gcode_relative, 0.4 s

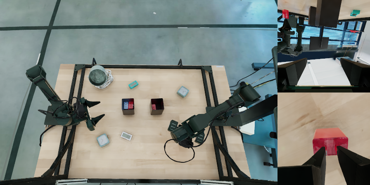R -128 -217 96, 0 1 -100, 39 92 1, 15. L -10 243 181, 40 -92 -6, 91 40 -14, 80. Camera -302 38 1056, 41 -1 -91, 0 -100 1

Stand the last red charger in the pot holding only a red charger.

T1 G91 G1 X49.6 Y64.8 Z52.6 A2.1 B1.8 C-23.6 S0.0
